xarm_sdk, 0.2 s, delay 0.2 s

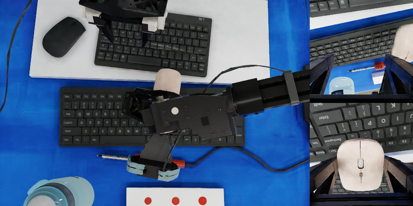R -26 -34 85, 26 -7 -96, 17 98 -2, 53. L 98 43 153, -31 -6 -95, -18 -98 12, 61. Camera -159 17 764, 20 -5 -98, 1 -100 5
right.set_servo_cartesian([-25.9, -34.0, 85.5, -178.5, 15.3, 170.5])
right.set_gripper_position(729)
left.set_servo_cartesian([97.8, 43.3, 153.5, 173.0, 16.7, -12.4])
left.set_gripper_position(836)

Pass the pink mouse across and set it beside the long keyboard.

right.set_servo_cartesian([-24.9, -81.3, 92.4, -179.1, 15.3, 157.9])
right.set_gripper_position(512)
left.set_servo_cartesian([121.7, 88.9, 147.8, 166.7, 17.2, -19.5])
left.set_gripper_position(850)
